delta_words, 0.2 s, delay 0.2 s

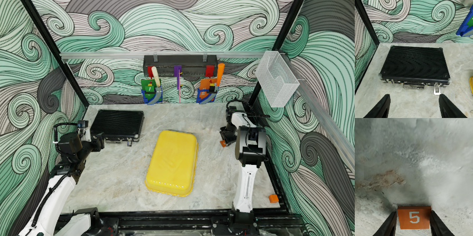R 289 894 560, 0 100 1, 29 1 -96, 42. L -384 677 462, -2 42 91, 100 1 1, 63. Camera 908, 0 77 64, 100 0 0

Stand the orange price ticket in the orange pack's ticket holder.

R left 1 up 40 near 4 tipnear 1 close 42 L right 0 tipaway 0 open 1
